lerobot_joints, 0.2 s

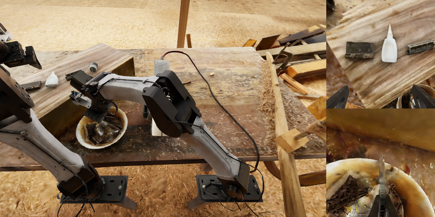R joints 61 140 122 -47 -4 -9, 272 281 57, 14 40 -90, 94 -34 0, 10. L joints 41 105 115 -76 8 15, 329 486 265, 39 17 -91, 40 -92 0, 94. Camera -85 1 561, 63 -1 -78, -1 -100 1
{"right_j1.pos": 61.1, "right_j2.pos": 140.5, "right_j3.pos": 122.3, "right_j4.pos": -46.8, "right_j5.pos": -4.0, "right_j6.pos": -8.6, "right_grip.pos": 11, "left_j1.pos": 41.3, "left_j2.pos": 104.9, "left_j3.pos": 115.1, "left_j4.pos": -76.3, "left_j5.pos": 7.5, "left_j6.pos": 15.4, "left_grip.pos": 99}

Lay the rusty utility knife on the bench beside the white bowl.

{"right_j1.pos": 61.1, "right_j2.pos": 140.8, "right_j3.pos": 122.7, "right_j4.pos": -46.2, "right_j5.pos": -3.4, "right_j6.pos": -8.1, "right_grip.pos": 0, "left_j1.pos": 41.3, "left_j2.pos": 104.9, "left_j3.pos": 115.1, "left_j4.pos": -76.3, "left_j5.pos": 7.5, "left_j6.pos": 15.4, "left_grip.pos": 100}
